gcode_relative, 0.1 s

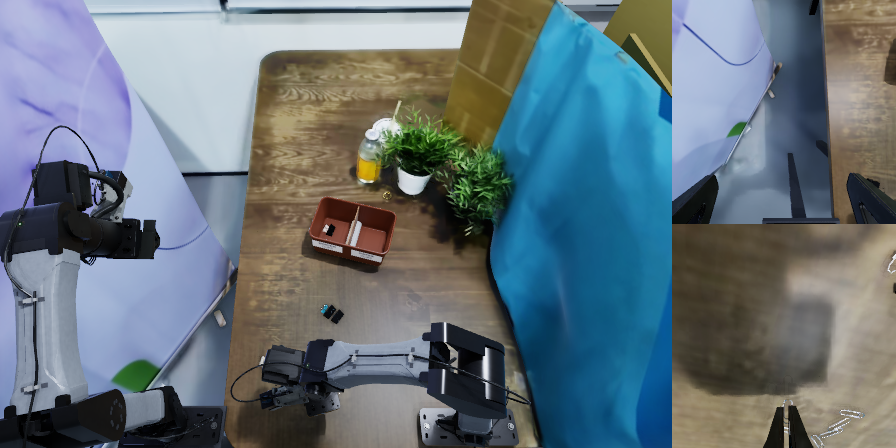R 62 9 33, 1 5 -100, 96 27 3, 5. L 274 352 312, 46 0 -89, 0 -100 0, 92. Camera -111 -20 965, 55 -1 -84, 0 -100 1

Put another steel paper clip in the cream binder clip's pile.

T1 G91 G1 X0.0 Y-0.6 Z-1.1 A-0.4 B0.0 C0.1 S0.0
T2 G91 G1 X0.0 Y0.0 Z0.0 A0.0 B0.0 C0.0 S92.2
